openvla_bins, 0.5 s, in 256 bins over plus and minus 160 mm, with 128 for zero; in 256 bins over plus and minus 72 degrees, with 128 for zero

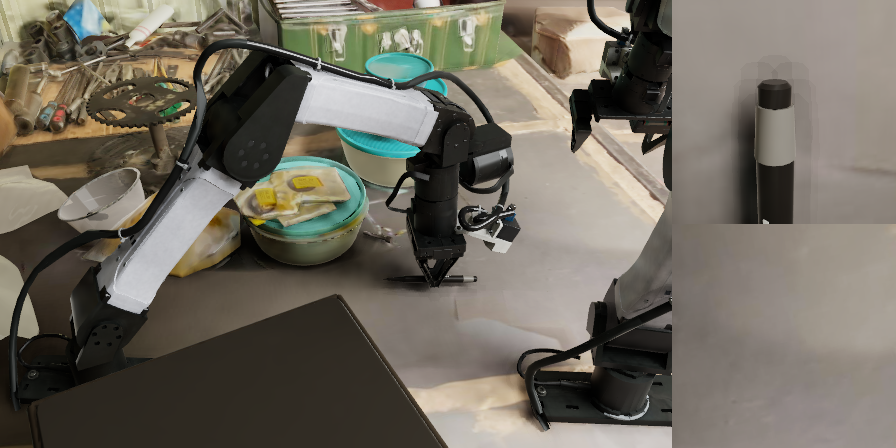R 375 -109 896, 2 55 84, 100 3 -4, 91. L 139 74 943, 6 83 56, 8 56 -83, 12. Camera 643, 0 -81 -59

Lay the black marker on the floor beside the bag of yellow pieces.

128 128 128 128 128 128 255 29 125 84 128 106 112 0
